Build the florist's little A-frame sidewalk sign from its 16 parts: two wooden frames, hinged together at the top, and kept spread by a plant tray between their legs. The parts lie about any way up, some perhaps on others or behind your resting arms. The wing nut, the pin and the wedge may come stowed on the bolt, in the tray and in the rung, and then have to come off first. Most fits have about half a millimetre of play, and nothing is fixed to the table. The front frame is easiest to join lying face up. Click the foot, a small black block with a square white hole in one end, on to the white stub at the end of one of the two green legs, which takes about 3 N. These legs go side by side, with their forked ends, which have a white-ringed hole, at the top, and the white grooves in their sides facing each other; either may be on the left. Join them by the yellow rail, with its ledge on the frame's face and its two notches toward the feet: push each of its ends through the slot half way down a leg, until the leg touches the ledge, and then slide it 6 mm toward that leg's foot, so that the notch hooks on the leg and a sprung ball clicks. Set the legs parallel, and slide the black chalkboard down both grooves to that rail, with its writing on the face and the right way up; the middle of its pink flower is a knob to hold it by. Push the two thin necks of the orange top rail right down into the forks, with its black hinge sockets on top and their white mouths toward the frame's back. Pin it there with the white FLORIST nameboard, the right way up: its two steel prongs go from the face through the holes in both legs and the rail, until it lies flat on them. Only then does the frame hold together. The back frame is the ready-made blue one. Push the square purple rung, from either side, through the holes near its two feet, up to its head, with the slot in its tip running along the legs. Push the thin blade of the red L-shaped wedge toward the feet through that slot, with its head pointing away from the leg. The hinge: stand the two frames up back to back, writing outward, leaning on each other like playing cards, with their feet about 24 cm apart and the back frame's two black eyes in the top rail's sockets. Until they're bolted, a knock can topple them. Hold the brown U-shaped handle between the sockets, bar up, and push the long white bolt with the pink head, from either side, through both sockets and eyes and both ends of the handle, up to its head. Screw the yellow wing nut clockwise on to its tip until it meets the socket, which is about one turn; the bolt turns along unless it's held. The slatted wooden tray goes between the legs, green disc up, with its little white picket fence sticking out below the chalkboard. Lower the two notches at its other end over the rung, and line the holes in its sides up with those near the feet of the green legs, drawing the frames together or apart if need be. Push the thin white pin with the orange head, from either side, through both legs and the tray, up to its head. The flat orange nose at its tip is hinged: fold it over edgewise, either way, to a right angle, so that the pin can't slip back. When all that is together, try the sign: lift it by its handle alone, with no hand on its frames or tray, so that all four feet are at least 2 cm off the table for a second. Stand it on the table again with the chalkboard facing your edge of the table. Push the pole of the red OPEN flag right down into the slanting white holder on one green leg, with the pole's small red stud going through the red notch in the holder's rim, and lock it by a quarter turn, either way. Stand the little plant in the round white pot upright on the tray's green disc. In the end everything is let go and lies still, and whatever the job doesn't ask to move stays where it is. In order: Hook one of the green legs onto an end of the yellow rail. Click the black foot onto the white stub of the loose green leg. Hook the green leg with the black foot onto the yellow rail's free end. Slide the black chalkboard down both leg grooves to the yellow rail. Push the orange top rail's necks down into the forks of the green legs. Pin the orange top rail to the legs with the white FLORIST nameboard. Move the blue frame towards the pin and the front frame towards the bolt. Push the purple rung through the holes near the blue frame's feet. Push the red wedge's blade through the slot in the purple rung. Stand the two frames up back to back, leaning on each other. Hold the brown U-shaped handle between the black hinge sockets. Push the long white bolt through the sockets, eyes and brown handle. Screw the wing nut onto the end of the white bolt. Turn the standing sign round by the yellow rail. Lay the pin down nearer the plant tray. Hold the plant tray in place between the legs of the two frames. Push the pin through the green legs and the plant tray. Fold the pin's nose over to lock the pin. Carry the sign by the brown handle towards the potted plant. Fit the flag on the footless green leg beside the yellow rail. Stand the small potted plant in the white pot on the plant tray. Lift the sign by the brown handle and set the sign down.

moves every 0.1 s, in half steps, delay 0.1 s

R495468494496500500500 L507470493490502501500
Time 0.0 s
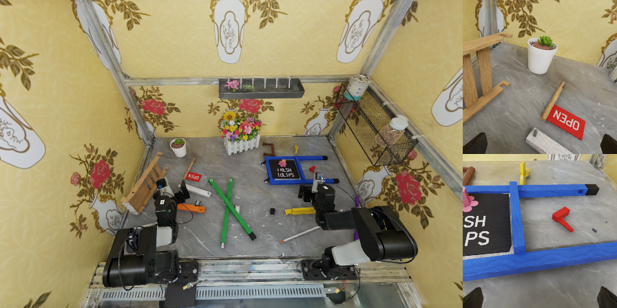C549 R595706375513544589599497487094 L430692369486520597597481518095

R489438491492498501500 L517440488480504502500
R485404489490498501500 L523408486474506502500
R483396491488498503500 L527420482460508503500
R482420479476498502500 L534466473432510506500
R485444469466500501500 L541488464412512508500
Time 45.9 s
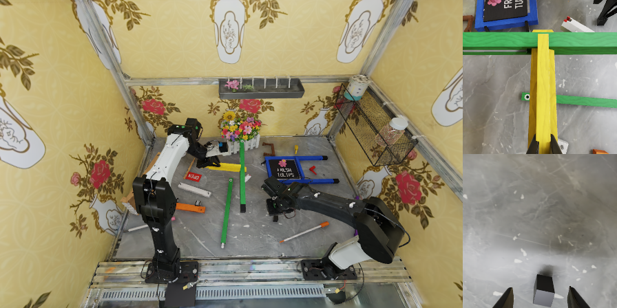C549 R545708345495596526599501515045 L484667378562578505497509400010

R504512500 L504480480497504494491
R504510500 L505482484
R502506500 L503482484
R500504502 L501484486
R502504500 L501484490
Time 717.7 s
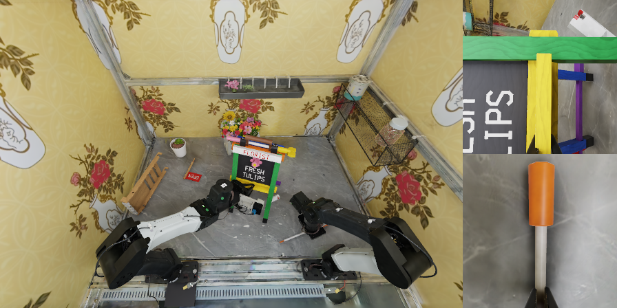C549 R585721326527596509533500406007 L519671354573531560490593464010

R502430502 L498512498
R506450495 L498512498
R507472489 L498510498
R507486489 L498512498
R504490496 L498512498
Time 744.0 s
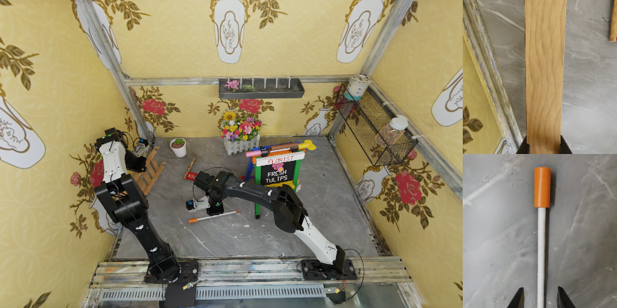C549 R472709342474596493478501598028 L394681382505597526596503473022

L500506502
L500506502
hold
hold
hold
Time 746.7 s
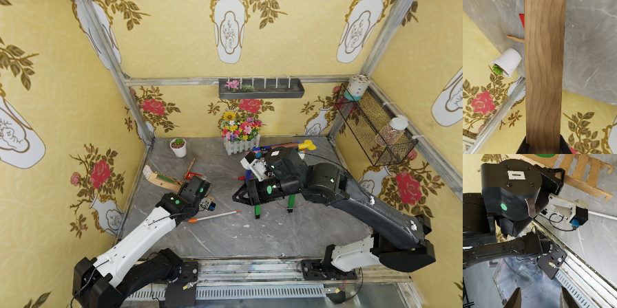C549 R501631320419558510557571541033 L451675350469562572451554432022

R433458562484526529500 L557474485553536558490
R422474571488522525500 L561476485552526548490
R418472571492518525500 L559478485552518540490
R420462567494516529500 L528472494542504524490
R421454563497514530500 L500470502533494511490
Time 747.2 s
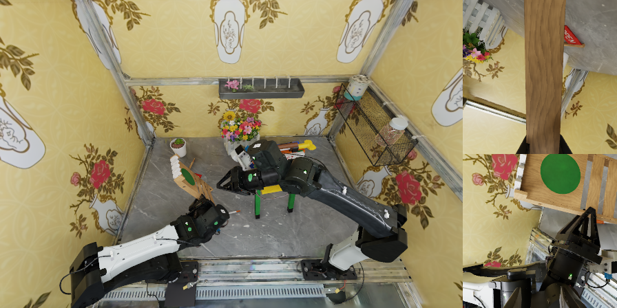C549 R487633331417554513556580523033 L467678345483537591416543467022

R421454561497514532500 L481464508526486502490
R419456561497514530500 L478470506522486500490
R423460557498512528500 L478476502518488502490
R428462550498510526500 L478480502516488503490
R437464538502508522500 L480484500512490503490
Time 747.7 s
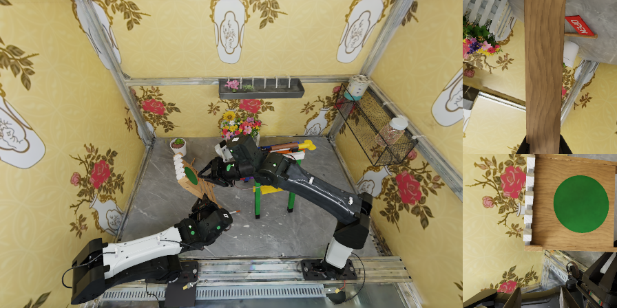C549 R471635341414548515550586513033 L469675345482529594415544470022

R444466529504508520500 L484486499510492501490
R452466520506506518500 L490492501506494499490
R455470518507506515500 L494496501
R469466513507506513500
R480462506509504513500
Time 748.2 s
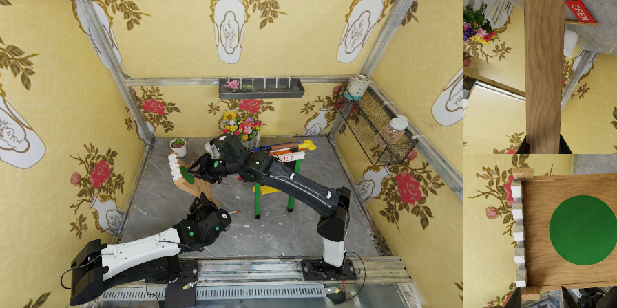C549 R462638347412545516547588510033 L466673345478524595416545469022

R492458505509504513500
R494456505509506513500
R496458504509506511500
R496460504509506511500
R498462504509504511500
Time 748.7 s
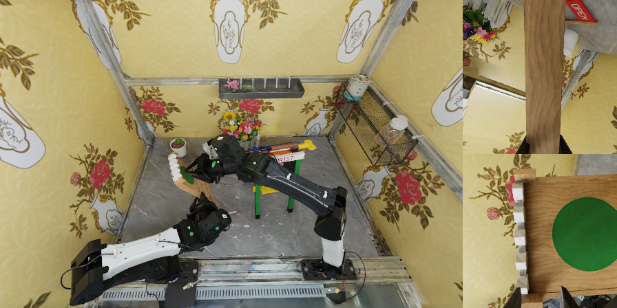C549 R460637347412544516546588510033 L466673345478524595416545469022

R500468502507504507500
R502476502505502506500
R504482500
R504490498
R504494498
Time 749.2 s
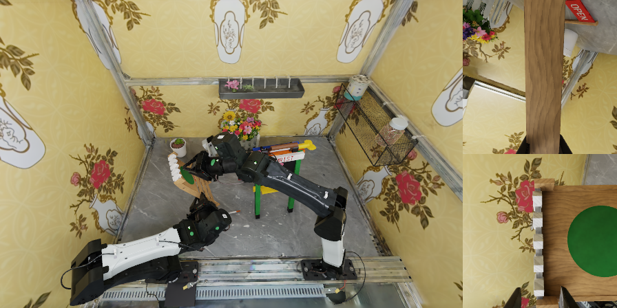C549 R459634348410540519543590512033 L466673345478524594417545469022

R504496498
R504496498
R504496498
R504496498
R504496498
R504498498
hold
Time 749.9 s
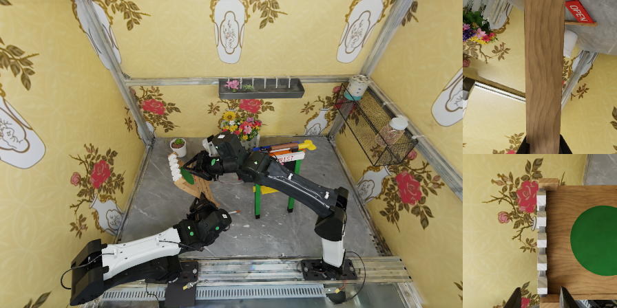C549 R459633348410539519542590513033 L466673345478524594416545469022

hold
R500506500
R500506500
R500506500
R485512513
R472518525
R461524536498498500500
R451544540
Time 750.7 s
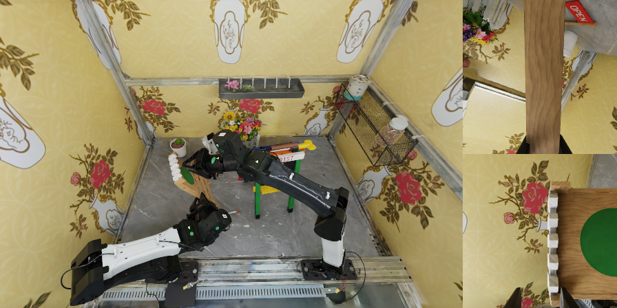C549 R458629348409536520539591514033 L466673345478524594416545469022

R459558532495496492500
R462556527495498492500
R468548521495498494500
R470538519
R470540519497498494500
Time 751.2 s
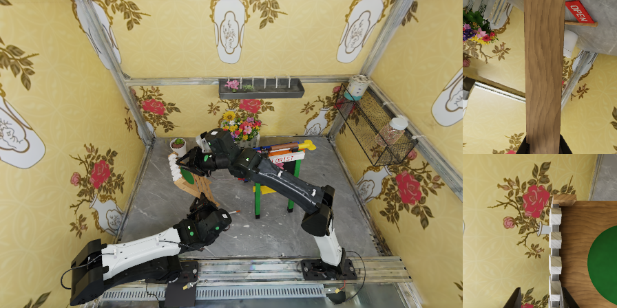C549 R453632352409536519539591514033 L466673345478524594416545469022

R469544517497498494500
R469546515495498492500
R471552513495498492500
R471550513495498492500
R479550512495498492500
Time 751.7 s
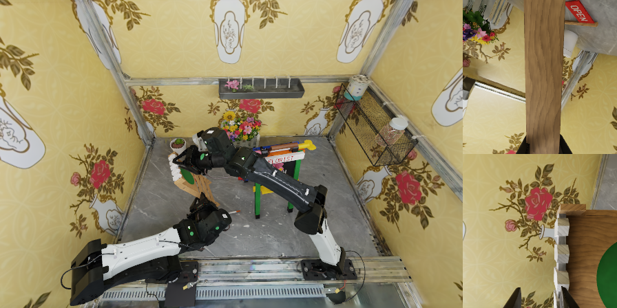C549 R449632354408535519538591514033 L466673345478524594416545469022

R483544512495500492500
R487542509495500492500
R487542509495500492500
R487540509495500492500
R485540511495500494500
R487538509497500494500
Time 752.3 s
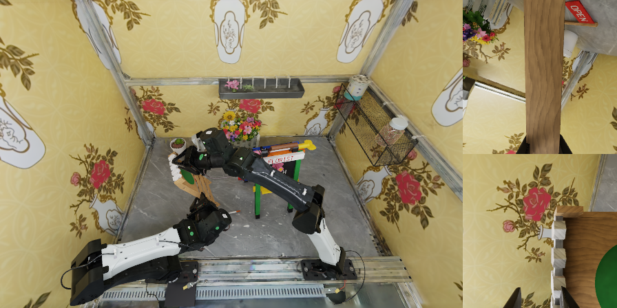C549 R448634354408536519538591514033 L466673345478525594417546469022

R491536507497500494500
R492530505497500494500
R492528505
R494526505 L500498498501500506490
R496524504 L500498498501500506490
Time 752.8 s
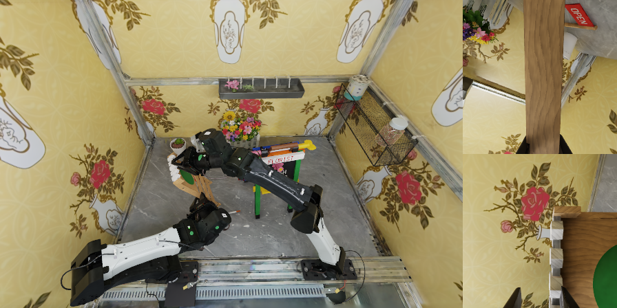C549 R448635354409536519539591514033 L466674345478525594418548468022

R498520502 L500496498501500508490
R498516500 L500496498501502506490
R504498496
R505486490
R505486490
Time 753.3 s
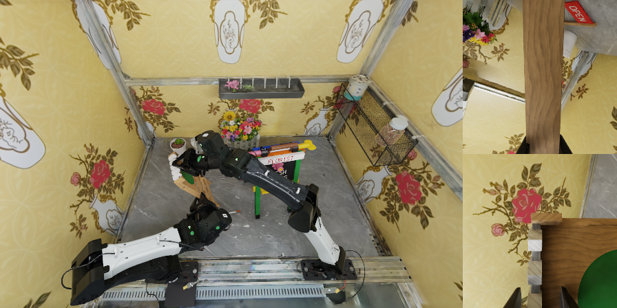C549 R447640357410539519542590512033 L466674345478525594416545468022

R505486490
R505486490
R505486490
R503486492
R503484492
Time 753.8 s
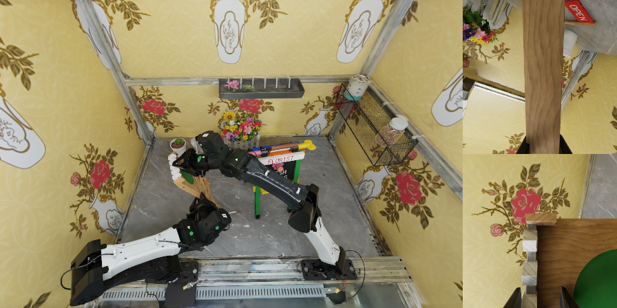C549 R447640357410539519542590512033 L466673345478525594416545468022

R503486492
R503486492 L500506502502502500490
R501484492 L500512504
R499486494 L501516506502504502490
R500486498 L501520508500506502490
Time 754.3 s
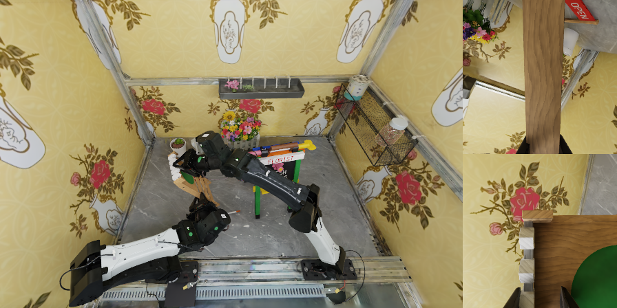C549 R447640356410540519543590512033 L466673345478523595416545469022

R500484498 L505516506500506500490
R498482500503498506500 L505512506
R498482500503498506500 L506512505
R498484500 L506514503496504498490
R498486500 L504516504494504501490
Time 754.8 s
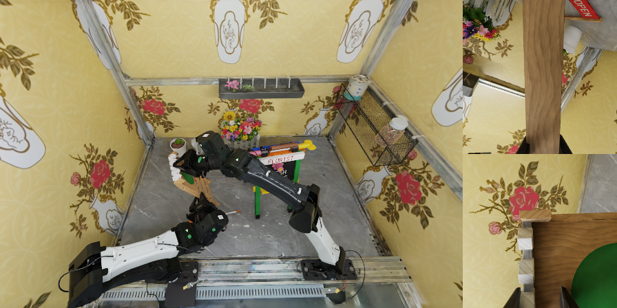C549 R447640356411541519543589512033 L466674346479520596415545472022

R498488500 L504516502494504501490
R498488500 L504516502494504501490
R498490500 L506514501494504499490
R498490502 L506512501496504498490
R498490502 L504508500
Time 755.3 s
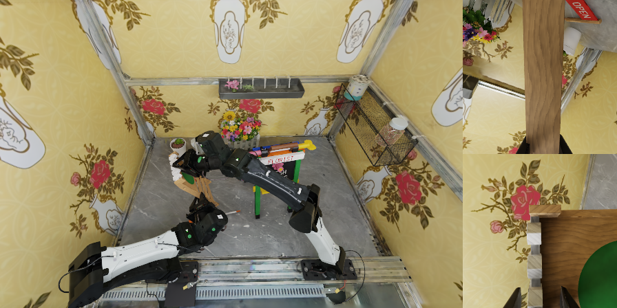C549 R447640355410540518542590512033 L466675346479521595415544472022

R500492504 L504506500
R500496504
R501502506
R500504504
R500504504
R500504504
R500504504
R500504504
R500504504
R500504504
R500504504
R500504504 L496494498500498502490
R500504502 L494492495500496502490
R500504502 L491488493502494504490
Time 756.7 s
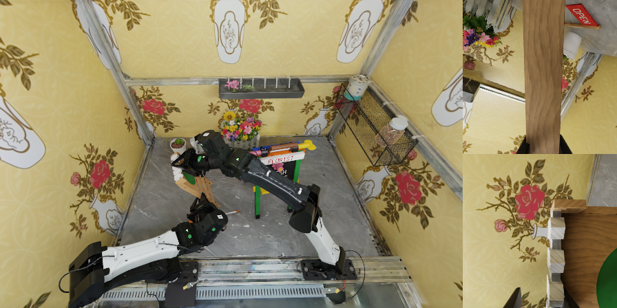C549 R447638355409538517541590513033 L466676346481523595415544472022

R500504502 L489484493502492504490
R502504504 L494482495502494502490
R503502506 L496480496
R503502506 L496480498
R503502506 L496482498
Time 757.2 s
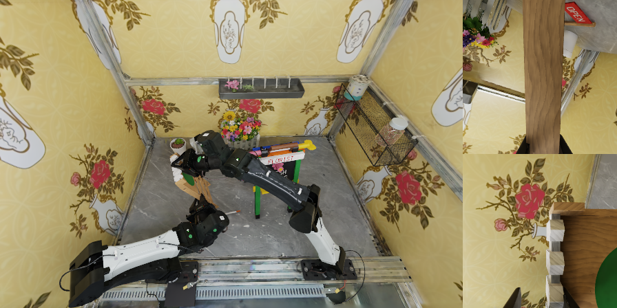C549 R447638354409538517541590513033 L465676345479523595414541471022

R502502504 L498480500504496498490
R500502504 L498480500504496498490
L498482500504496498490
R502504502 L498488500
R500504500 L498494500
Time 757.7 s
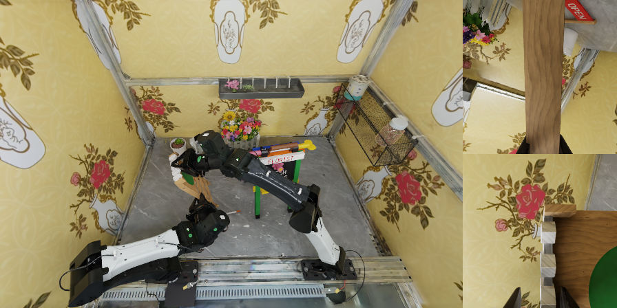C549 R447638354409538517540591514033 L465674345478523595415542470022

R500504500
R500504500
hold
R500504500
hold
R500504500498502498467
